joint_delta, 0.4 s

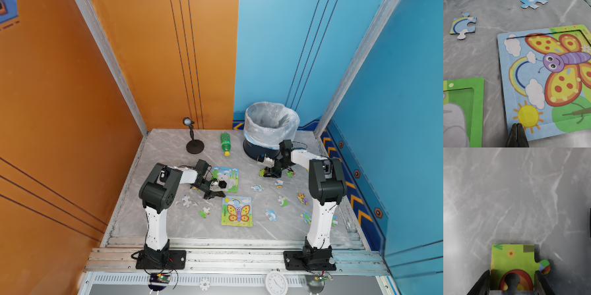R joints 5 122 82 -39 -29 -67, 420 -190 22, 13 49 -86, 96 -27 -1, 39. L joints -22 116 60 -22 53 76, 283 49 19, -18 -79 -59, -97 23 0, 0. Camera -122 48 897, 64 1 -77, 1 -100 -1

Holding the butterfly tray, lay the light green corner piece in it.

R556371432486489539496 L501514500484483506500
